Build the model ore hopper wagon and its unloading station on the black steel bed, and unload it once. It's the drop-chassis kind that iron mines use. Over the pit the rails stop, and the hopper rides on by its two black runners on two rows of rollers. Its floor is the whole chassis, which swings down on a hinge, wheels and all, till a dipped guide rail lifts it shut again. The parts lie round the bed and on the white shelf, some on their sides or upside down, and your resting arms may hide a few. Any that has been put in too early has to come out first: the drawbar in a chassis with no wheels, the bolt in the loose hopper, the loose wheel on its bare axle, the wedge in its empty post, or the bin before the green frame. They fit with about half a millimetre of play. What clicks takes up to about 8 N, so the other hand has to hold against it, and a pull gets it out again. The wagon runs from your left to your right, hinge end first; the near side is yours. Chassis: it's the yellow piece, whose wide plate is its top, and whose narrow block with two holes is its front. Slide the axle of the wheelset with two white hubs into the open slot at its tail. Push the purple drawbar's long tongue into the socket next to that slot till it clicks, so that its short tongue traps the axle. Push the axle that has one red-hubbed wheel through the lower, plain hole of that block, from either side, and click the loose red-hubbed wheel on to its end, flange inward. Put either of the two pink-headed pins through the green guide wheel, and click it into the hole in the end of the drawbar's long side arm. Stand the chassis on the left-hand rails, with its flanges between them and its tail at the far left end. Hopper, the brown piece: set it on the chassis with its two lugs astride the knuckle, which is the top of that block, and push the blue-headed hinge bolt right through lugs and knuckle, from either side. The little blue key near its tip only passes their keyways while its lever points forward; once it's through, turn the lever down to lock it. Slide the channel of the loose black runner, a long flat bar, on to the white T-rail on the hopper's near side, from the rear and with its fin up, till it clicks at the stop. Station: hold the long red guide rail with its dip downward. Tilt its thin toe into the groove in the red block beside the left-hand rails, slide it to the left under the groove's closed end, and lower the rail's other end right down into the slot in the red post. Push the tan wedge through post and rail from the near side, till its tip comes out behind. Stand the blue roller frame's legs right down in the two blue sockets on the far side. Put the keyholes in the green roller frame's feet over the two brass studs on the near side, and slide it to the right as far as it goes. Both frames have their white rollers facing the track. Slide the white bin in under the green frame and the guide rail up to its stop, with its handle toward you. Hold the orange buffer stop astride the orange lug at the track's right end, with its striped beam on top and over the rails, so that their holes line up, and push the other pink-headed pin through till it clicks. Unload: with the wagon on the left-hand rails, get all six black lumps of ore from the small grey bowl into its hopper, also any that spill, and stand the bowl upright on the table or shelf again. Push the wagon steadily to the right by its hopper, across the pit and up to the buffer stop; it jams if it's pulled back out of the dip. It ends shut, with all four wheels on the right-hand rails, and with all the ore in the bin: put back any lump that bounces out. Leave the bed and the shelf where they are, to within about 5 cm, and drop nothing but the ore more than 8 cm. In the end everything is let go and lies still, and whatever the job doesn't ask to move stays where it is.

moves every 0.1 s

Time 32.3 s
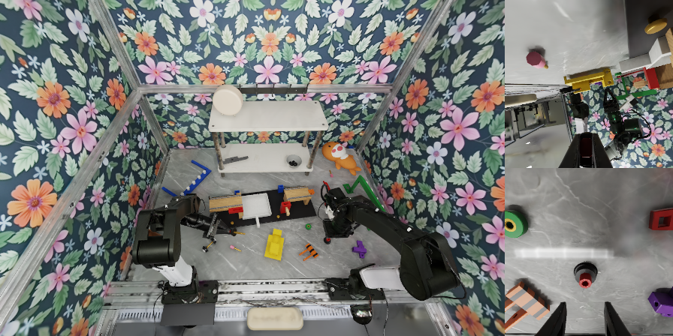C551 R589713330500600497600500502035 L485703332587549491523477594013

R499495503
R499495504
R498495505
R498495505
R498496505
